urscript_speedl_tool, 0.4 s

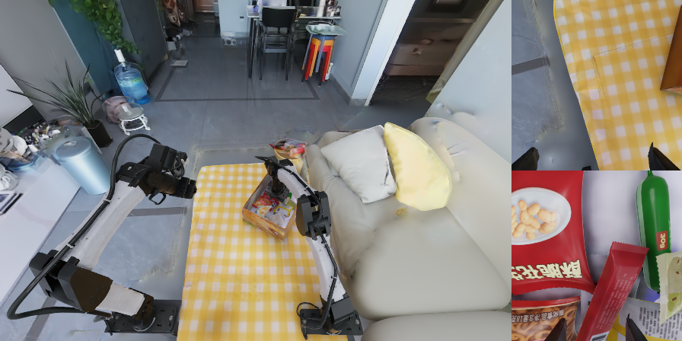R 118 825 594, 5 99 9, 86 0 -51, 43. L -248 597 474, 14 84 52, 98 -3 -21, 81. Camera 1275, 2 72 69, 100 -2 0

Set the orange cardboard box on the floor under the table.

speedl(in_tool([0.012, -0.001, -0.110, 0.11, 0.10, 0.02]), a=5) # right
rq_move(132) # right
speedl(in_tool([0.026, 0.051, 0.045, -0.04, 0.01, 0.04]), a=5) # left
rq_move(46) # left
